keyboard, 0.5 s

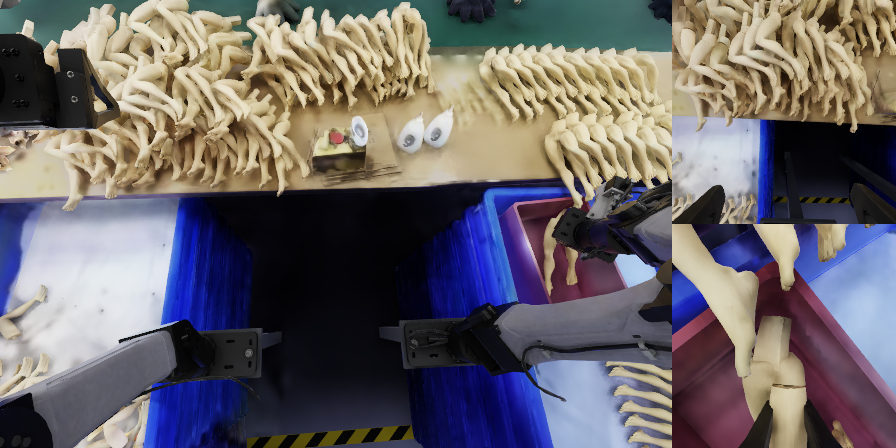R 501 586 180, 30 91 29, 84 -11 -53, 20. L -287 267 219, -4 90 44, 100 0 8, 92. Camera 571, 2 95 32, 100 -2 0

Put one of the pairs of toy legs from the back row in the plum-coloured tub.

R> a2 f2 s1 x11
